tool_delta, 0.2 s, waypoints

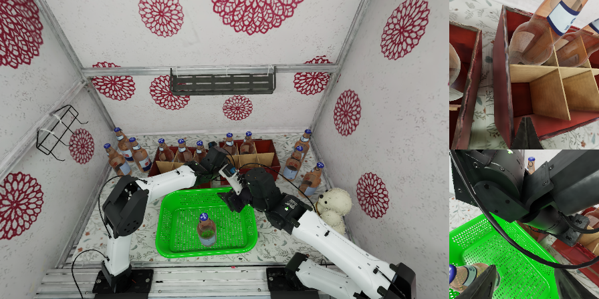R -2 600 358, -66 51 55, 63 -2 77, 63. L -13 727 549, 32 67 67, 92 -38 -5, 0. Camera 865, -1 74 67, 100 1 0

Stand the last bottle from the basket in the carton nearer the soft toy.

R476468489507491498501 L486490504504495502500
